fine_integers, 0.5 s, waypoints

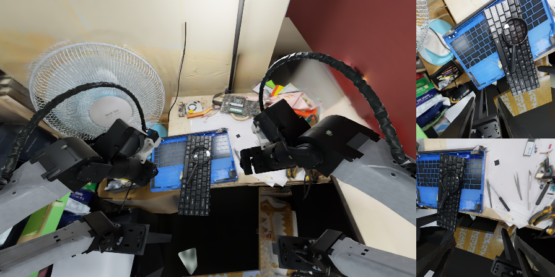R 219 -128 163, 25 21 -95, 27 -95 -14, 93. L 186 197 128, 29 -14 -95, -35 -94 3, 37. Camera 17 -15 623, 51 7 -86, 7 -100 -4
21902,-12804,16263,-29110,-3789,-4114,9295,18646,19734,12847,29692,-5318,4739,3723

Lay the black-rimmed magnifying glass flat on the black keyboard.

21912,-12825,16298,-29095,-3782,-4139,9300,17620,21763,13961,29509,-5687,5164,3836
